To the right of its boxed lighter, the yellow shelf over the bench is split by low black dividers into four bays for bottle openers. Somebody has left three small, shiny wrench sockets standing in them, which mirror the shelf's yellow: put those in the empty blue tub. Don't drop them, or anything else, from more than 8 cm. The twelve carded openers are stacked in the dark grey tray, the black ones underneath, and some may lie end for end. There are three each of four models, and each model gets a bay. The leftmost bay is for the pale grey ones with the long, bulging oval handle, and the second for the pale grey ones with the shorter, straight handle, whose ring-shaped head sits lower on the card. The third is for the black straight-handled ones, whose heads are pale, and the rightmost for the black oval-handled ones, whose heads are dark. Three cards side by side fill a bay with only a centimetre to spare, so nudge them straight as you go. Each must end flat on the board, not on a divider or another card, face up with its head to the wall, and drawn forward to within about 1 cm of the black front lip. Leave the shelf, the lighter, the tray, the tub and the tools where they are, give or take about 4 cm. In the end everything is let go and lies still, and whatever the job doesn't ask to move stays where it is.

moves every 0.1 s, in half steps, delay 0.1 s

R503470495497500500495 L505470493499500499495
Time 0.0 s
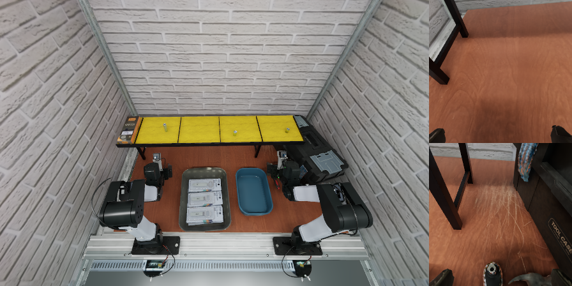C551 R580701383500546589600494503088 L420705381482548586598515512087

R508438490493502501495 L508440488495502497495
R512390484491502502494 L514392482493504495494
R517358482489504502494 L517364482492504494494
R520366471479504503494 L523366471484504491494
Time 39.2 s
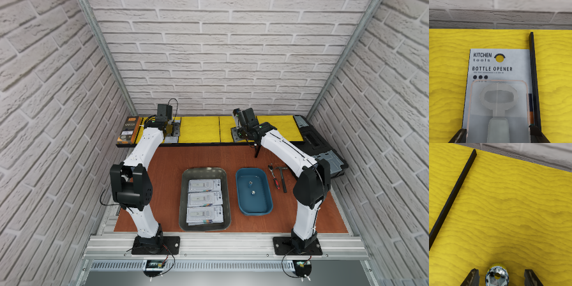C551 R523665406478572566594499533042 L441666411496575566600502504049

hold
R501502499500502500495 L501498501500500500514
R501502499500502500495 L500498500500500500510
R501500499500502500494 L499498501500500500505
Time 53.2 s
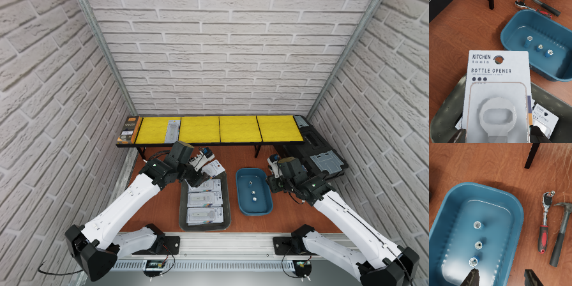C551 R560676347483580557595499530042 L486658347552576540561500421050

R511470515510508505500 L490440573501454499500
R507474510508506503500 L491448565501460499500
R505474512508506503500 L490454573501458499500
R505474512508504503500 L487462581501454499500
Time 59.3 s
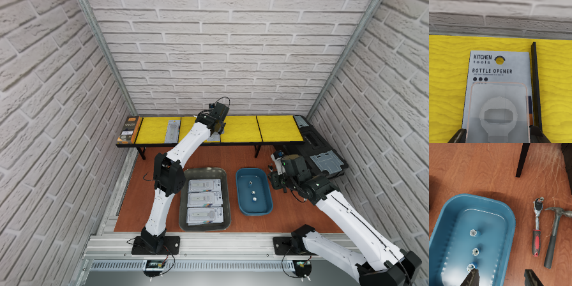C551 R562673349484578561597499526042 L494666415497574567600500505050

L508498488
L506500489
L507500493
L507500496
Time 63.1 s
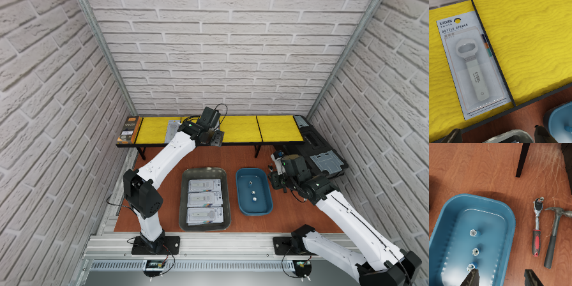C551 R562673349484578561597499526042 L496653386528576559592496461059

L473488443507532507500
L470494443508534506500
L470502443510538505500
L470510449508532506500
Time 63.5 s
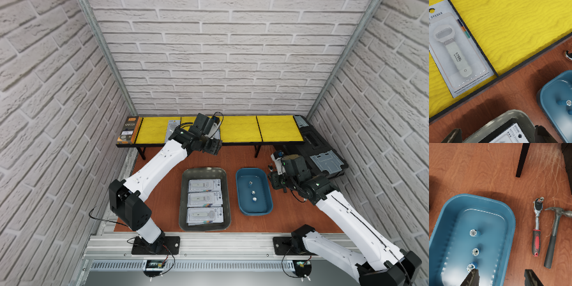C551 R562673349484578561597499526042 L495656374539577551582496443059

L469512450510534505500
L469516453510536502500
L467518457508532503500
L470522454508534503500
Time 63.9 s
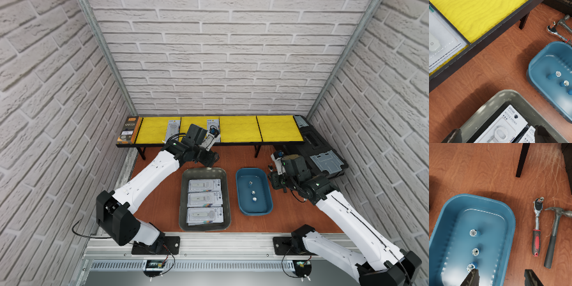C551 R562673349484578561597499526042 L493662364548577543570495429059

L476526452510538502500
L474526459508534503500
L474530456508536503500
L477534456510538502500
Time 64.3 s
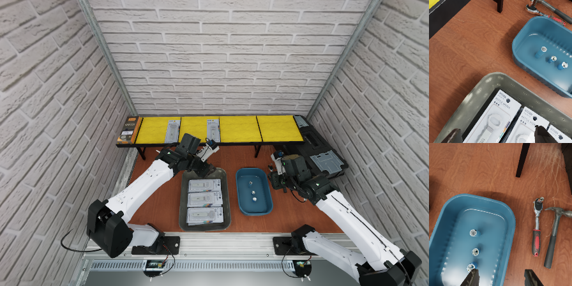C551 R562673349484578561597499526042 L491668357555576534558495419059

L477532459510534502500
L477536456510536502500
L480538456511540501500
L479534462508534500500
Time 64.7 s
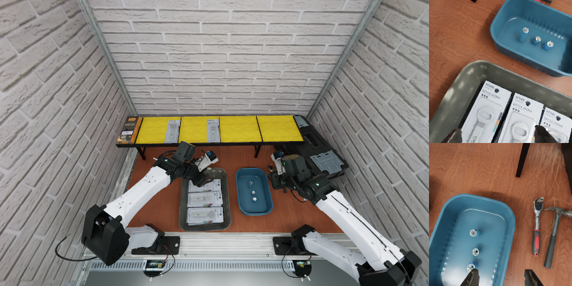C551 R562673349484578561597499526042 L490676349561576524541495409059

L478538458507538502500
L480542454508540500500
L478538458507536502500
L481542464507530502500
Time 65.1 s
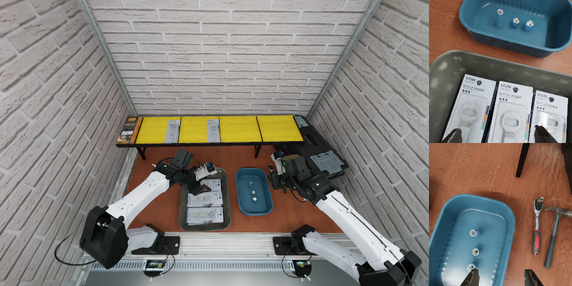C551 R562673349484578561597499526042 L488686340565575510521495402059

L484538476508522500500
L483542481506518500500
L482536486504514502500
L486522496506510500500
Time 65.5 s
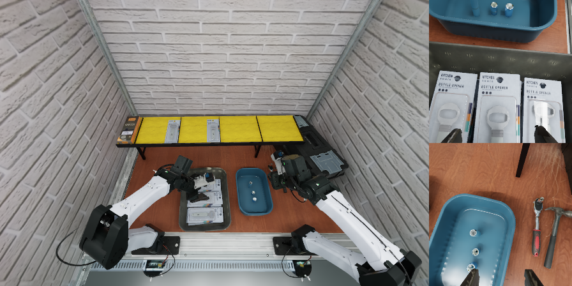C551 R562673349484578561597499526042 L487692335566575504510497401059

L487522501503506503500
L486522502
L486522502
L486522502
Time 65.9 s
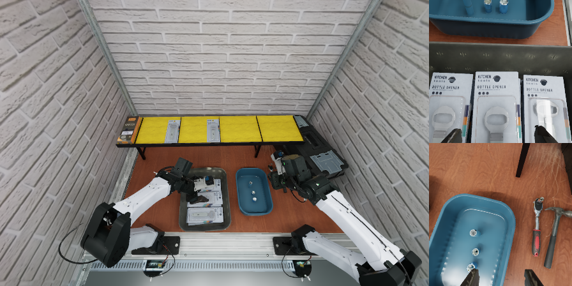C551 R562673349484578561597499526042 L488695335567574503506499400059

L486522502
L486522502
L486520502
L486514505
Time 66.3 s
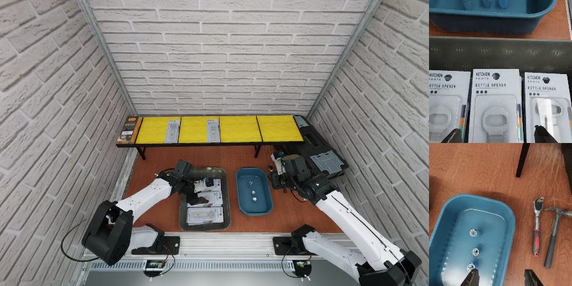C551 R562673349484578561597499526042 L488698335567574503506499400059

L486508505
L486504502
L484504501
L484504501
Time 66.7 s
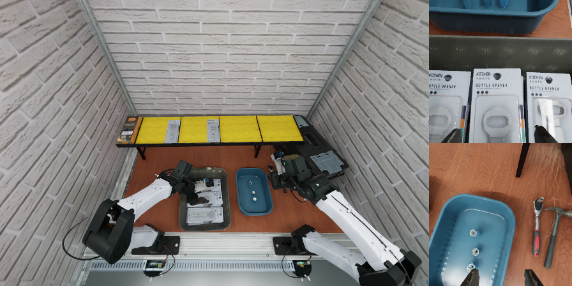C551 R562673349484578561597499526042 L488699335567574504506500400059

L484504501
L486504499
L489504497
L493502495
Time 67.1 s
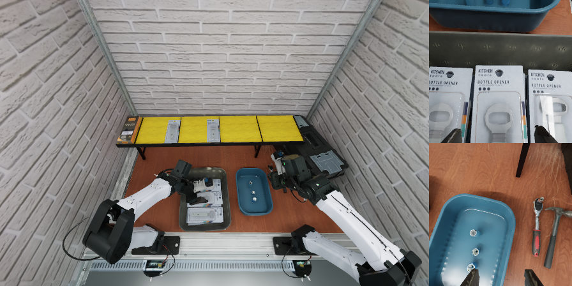C551 R562673349484578561597499526042 L486699335566575504507499400059

L496500498
hold
L500498503
L500498506
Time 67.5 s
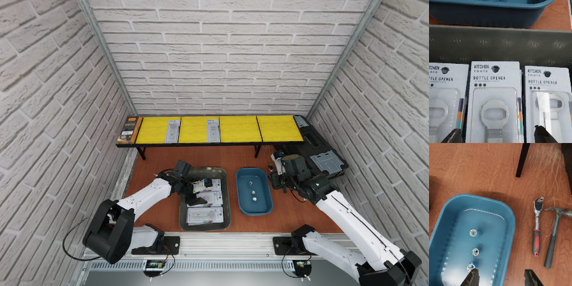C551 R562673349484578561597499526042 L486700334566575502507497400059

L500496506
L501496504
L501496504
L501498504
L501498504
L501498504
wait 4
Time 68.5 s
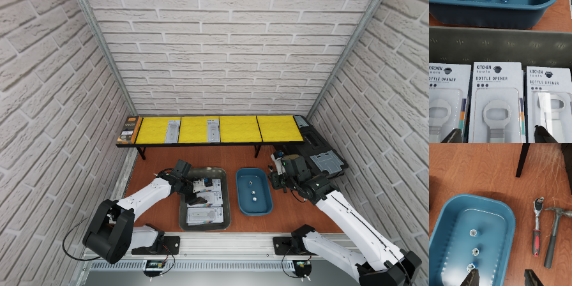C551 R562673349484578561597499526042 L486699335566575503507498400059

L499508501
L497516505
L498522504
L496530501
L497532497
L496534493
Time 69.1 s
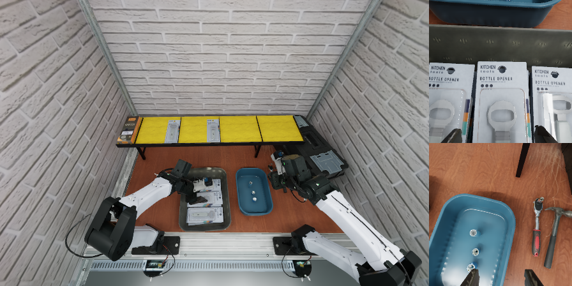C551 R562673349484578561597499526042 L486701337566575504507499400059

L496532493
L497530494
L497530494
L496528493
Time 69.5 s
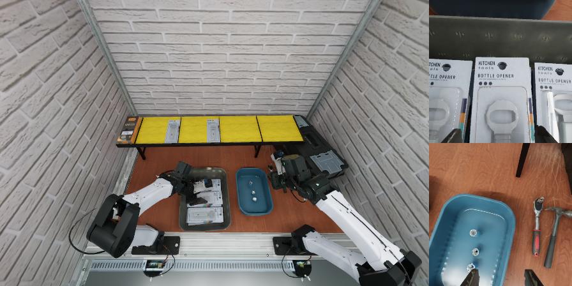C551 R562673349484578561597499526042 L486704337566575504507499400059

L496522493
L496516493
L496514493
L495514491
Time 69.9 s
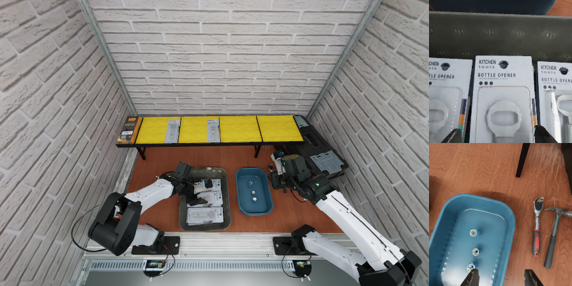C551 R562673349484578561597499526042 L486705337566575505507500400059

L493516490
L493514490
L496510490
L498508491
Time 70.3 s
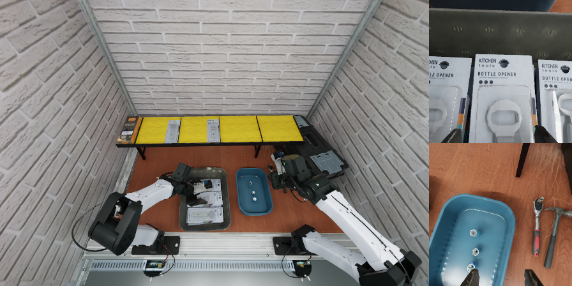C551 R562673349484578561597499526042 L486706337566575505507500400059

L498506491
L499504493
L497504494
L499502496
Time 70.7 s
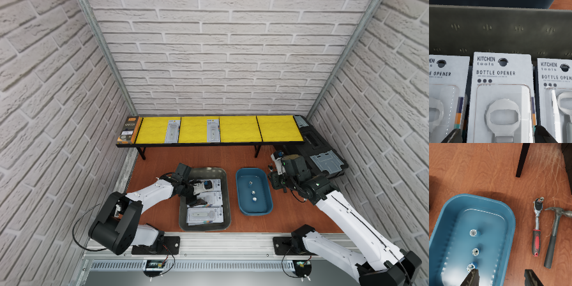C551 R562673349484578561597499526042 L486707336566575504507499400059

L499502496
L499502496
L499502496
L499502496
L499502496
hold
L499504499
L500508500
L500508500500498500495
L500506500500498500495
L499504501501498499494
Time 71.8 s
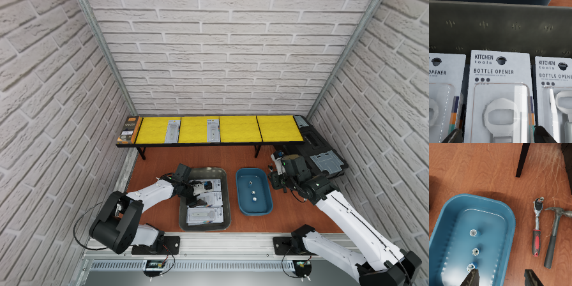C551 R562673349484578561597499526042 L485708336566575503507498400057

L499502501500498500507
hold
L501478507
L504454510
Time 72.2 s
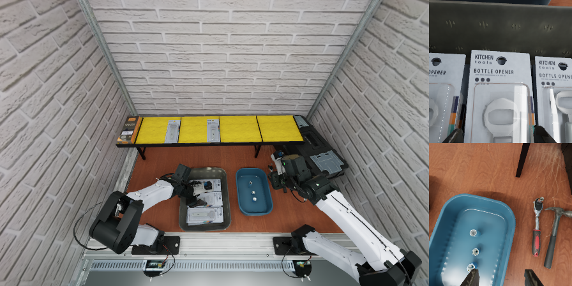C551 R562673349484578561597499526042 L485708335566575503507498400057

L504416513
L505382517
L500364527509486498500
L490366531507472496500
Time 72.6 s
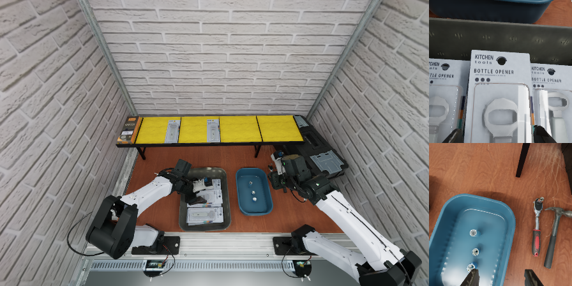C551 R562673349484578561597499526042 L485698336565576502508496400057

L477382534501458499500
L471388542500448500500
L470386551501444499500
L469384555504440499500
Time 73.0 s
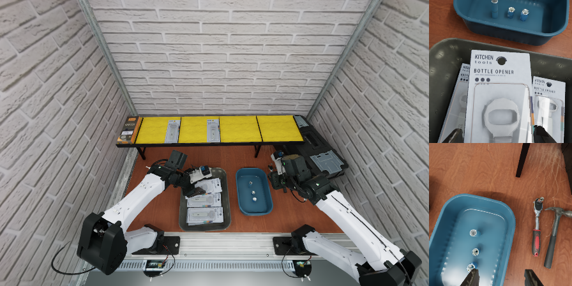C551 R562673349484578561597499526042 L482680341563576516528497404057

L467382556506438497500
L466380558506438497500
L463380557506436497500
L463380557509436498500
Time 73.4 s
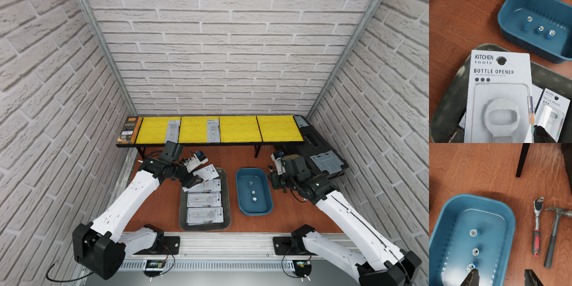C551 R562673349484578561597499526042 L478666348555577532553497415057

L463392563509436498500
L464406567506436497500
L465424575506436497500
L466432582509436498500
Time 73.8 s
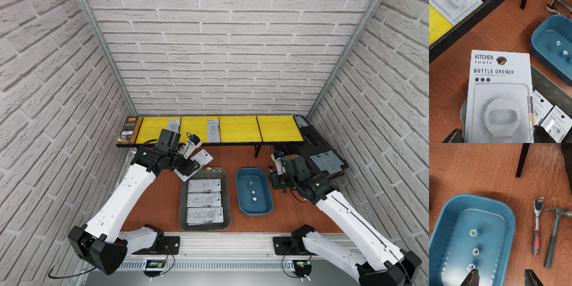C551 R562673349484578561597499526042 L473654357542578546575498434057

L468444590511436498500
L469450600513436496500
L472460606516438497500
L474466609517438495500
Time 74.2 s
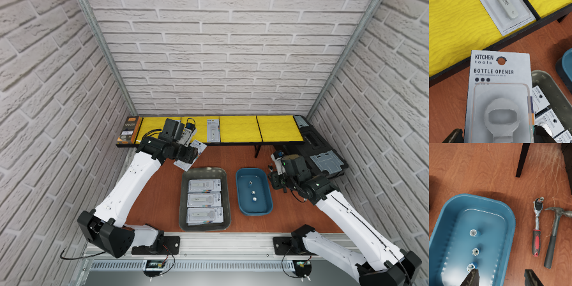C551 R562673349484578561597499526042 L469653368525581552590499457057

L480462591520452495500
L481456595524452494500
L482452602527450494500
L485450594527456494500
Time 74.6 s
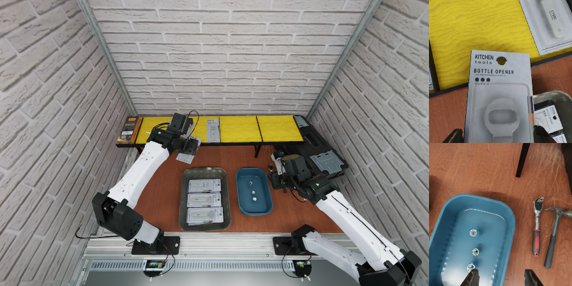C551 R562673349484578561597499526042 L467656379511583555597501478057

L482460600524458494500
L480464601524458494500
L479460597524462494500
L482470597526472496500
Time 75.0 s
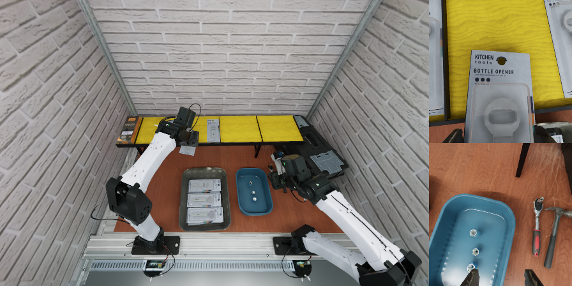C551 R562673349484578561597499526042 L465659391501582557600503494057

L484470590524482494500
L485468588526486496500
L490464584526490496500
L495462575526494496500
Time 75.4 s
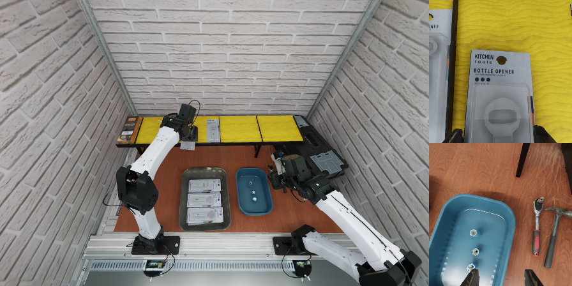C551 R562673349484578561597499526042 L463663398498582557600503500057

L497458559523496496500
L497458554521496497500
L499462550521498497500
L499464550520498498500
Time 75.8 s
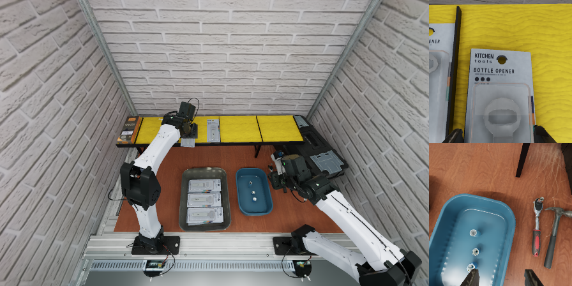C551 R562673349484578561597499526042 L462664404497581559600502502057

L500466548519498497500
L499468550519498497500
L499470547519498497500
L499470544517498498500
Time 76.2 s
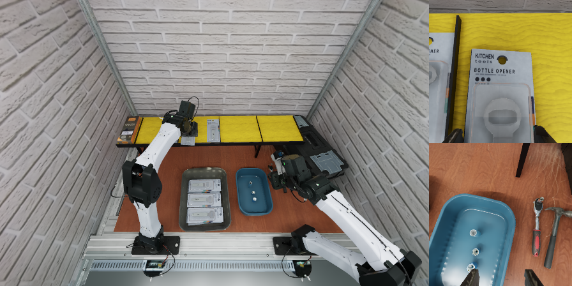C551 R562673349484578561597499526042 L462664407497580560600502502057

L501470540517498498500
L500470535517498498500
L498468531514498498500
L500468530514498498500
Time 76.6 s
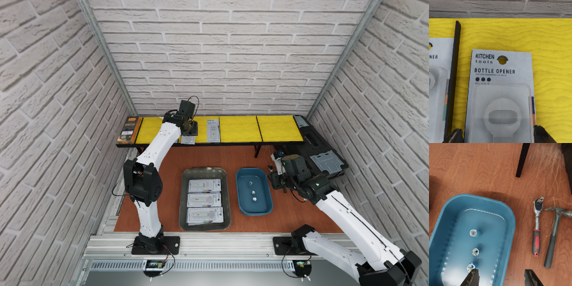C551 R562673349484578561597499526042 L462664408497580560600502502057

L498468528514498498500
L499468525514500498500
L499470523514500498500
L500472521514500498500
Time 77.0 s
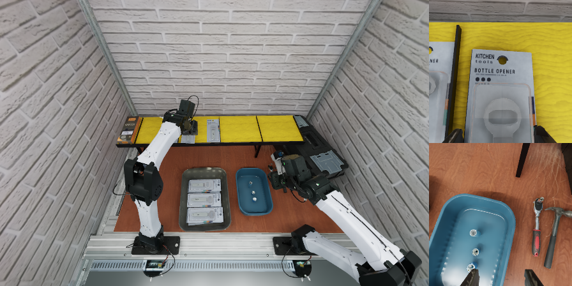C551 R562673349484578561597499526042 L461663410497579561600501503057

L502478514510500499500
L502484509507500499500
L500490503
hold
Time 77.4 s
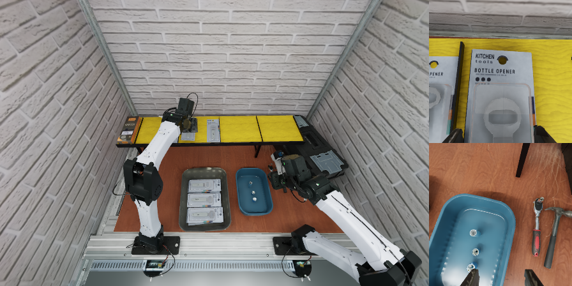C551 R562673349484578561597499526042 L462660412498576565600500502057

hold
L499502496
L499502496
L499502496
L499502496
L499502496
L499502496
hold
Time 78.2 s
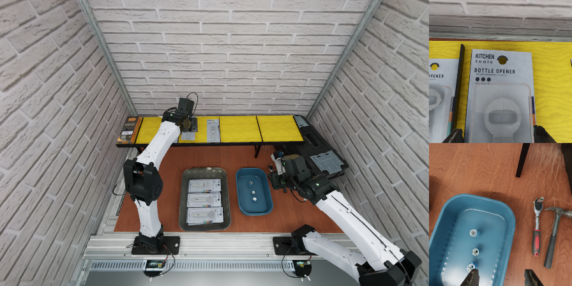C551 R562673349484578561597499526042 L462661412498576565600501503057

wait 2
L500496497
L500496497
L494506500500500494500
L489514499499500490500
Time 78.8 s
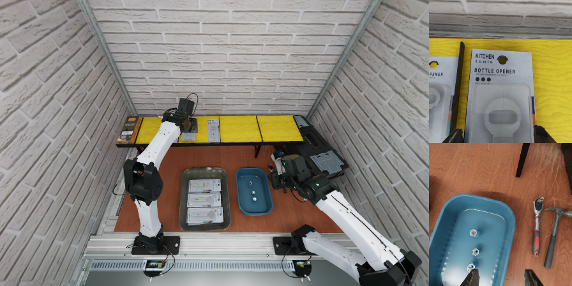C551 R562673349484578561597499526042 L462661412498576565600501503057

L486516502499500484500
L488510505501500483500
L495502507504502483500
L501502507504502483500
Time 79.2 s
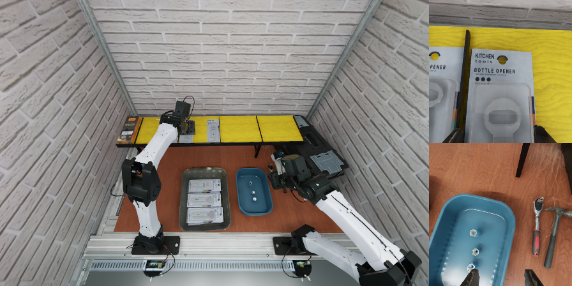C551 R562673349484578561597499526042 L459665411500578563600497503057

L500502506502500485500
L500500506502500487500
L498498504500500492500
L492496500500498494500
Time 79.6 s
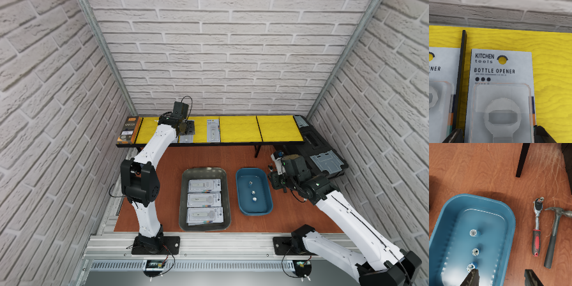C551 R562673349484578561597499526042 L459666412504577564600493502057

L486496499
L486496499
L487498498
L487498498
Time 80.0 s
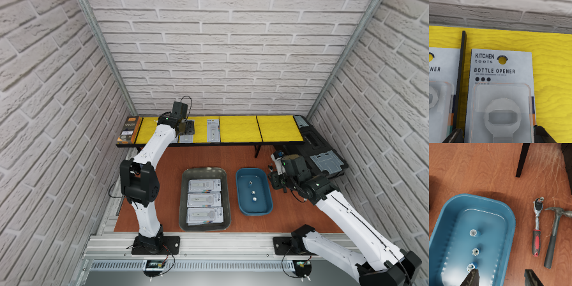C551 R562673349484578561597499526042 L459666412505577564600492502057

L487498498
L489498499
L489498499
L489498499
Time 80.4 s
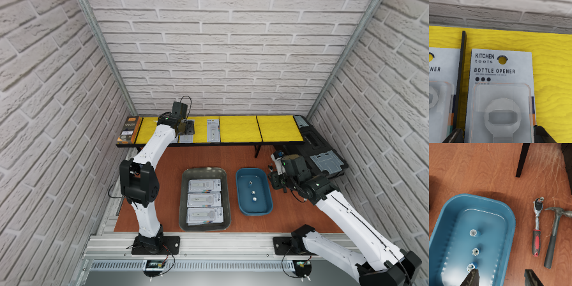C551 R562673349484578561597499526042 L459666412506576564600491502057

L489500499
L489500499
L489500499
L489502499
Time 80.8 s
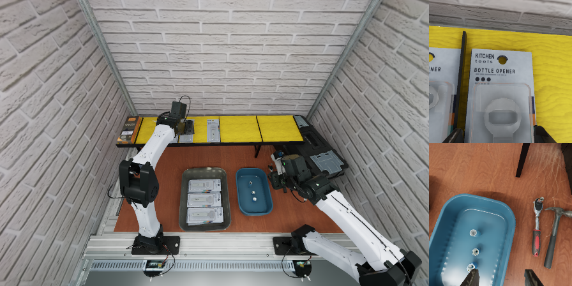C551 R562673349484578561597499526042 L459665412507576564599489502057

L492502500
L492502500
L492502500
L492502500
L492502500
L492502500
L492502500
L492502500
L492502500
L492502500
L492504500
L492504500
L492504500
L492504500
L492504500
L492504500
L492504500
L492504500
L492504500
L492504500
L492504500
L492504500
L492504500
L492504500
L492504500
L492504500
L489504499
L489504499
L489506499
L490506501
L490504501
L490506501
L490504501
L490504501
L490504501
L490506501
L490506501
L490506501
L490506501
L490506501
L490490501
L489476499
L497472500
L508476503
L547486504502510493500
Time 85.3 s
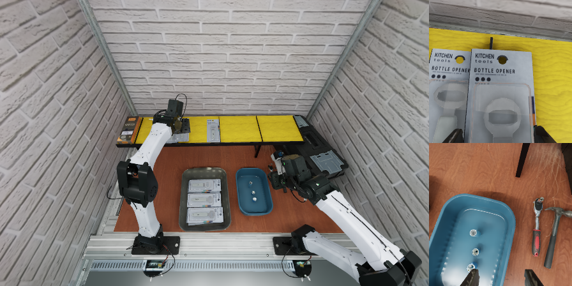C551 R562673349484578561597499526042 L448662412495577563599496512057

L579492507504520486500
L587498508502522485500
L589498509504524483500
L590496510504524483500
